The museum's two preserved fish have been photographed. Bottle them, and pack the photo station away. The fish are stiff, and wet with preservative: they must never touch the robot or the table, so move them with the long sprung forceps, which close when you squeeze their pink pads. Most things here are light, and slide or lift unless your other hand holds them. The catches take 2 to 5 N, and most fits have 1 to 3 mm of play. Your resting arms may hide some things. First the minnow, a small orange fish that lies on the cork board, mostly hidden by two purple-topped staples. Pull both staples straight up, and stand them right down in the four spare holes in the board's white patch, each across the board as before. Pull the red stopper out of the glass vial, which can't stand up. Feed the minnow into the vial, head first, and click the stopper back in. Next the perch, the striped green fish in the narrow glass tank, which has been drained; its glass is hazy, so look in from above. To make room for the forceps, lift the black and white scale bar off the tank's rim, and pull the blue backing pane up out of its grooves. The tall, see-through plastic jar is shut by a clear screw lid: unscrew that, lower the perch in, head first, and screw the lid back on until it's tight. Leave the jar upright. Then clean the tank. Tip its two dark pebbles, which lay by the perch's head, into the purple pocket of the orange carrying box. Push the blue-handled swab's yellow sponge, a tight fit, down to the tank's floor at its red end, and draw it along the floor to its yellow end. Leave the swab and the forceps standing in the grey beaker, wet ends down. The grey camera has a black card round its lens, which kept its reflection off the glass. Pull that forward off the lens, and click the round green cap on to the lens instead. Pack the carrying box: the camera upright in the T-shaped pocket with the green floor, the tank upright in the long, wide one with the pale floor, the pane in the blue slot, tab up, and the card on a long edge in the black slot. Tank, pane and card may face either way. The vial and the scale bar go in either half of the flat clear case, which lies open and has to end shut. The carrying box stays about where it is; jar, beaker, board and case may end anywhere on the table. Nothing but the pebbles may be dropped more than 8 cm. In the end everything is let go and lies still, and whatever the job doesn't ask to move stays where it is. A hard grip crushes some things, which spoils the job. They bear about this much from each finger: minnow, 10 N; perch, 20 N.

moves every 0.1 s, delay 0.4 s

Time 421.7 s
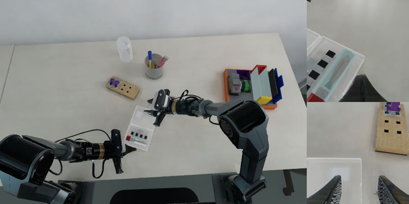C567 R490705331420556523528501596044 L479705285576563515519500402000

R502510499
R502507499
R502504499 L500506500500501500500
R502504499 L500511500
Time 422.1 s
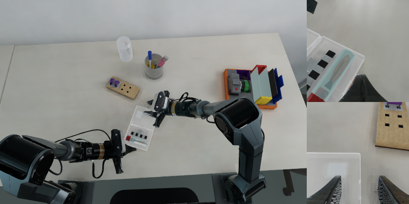C567 R490710332420555524529500596044 L479705285576563515519500402000

R502504499 L501512501
R502503499 L502509502501501499500
R501502499 L502507502
R501501499500500500460 L503507502
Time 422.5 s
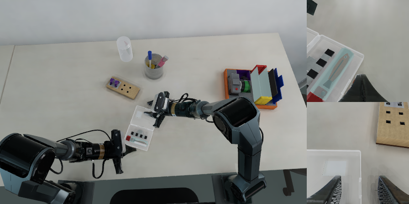C567 R490711332420555524529500596044 L478707285576564514518499402000

R501501500500500500460 L503507503
R500500500500500500471 L503506504
R500500500500500500492 L503503504
L503500504
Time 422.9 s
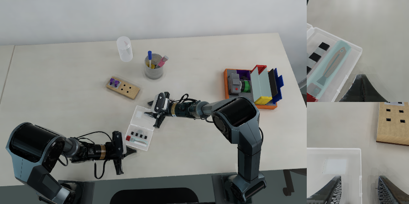C567 R491711332420555524529500596036 L478711284576564512517499401000

L503499504
L503498504
L503498504
L502498503
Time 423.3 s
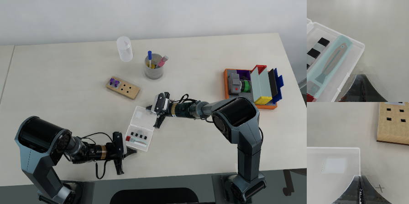C567 R491712332420556524529500596002 L478713285576564512517498402000

hold
hold
hold
R501497500504501499499
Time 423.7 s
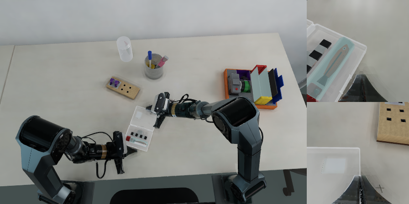C567 R491712332420555524529500596002 L479713285576563513517499402000

R501493500509501497499 L500501501500501501500
R500488500515500494499 L501501502
R499485499520499492499 L501501503
R499484498522500491499
R499483496522500491499
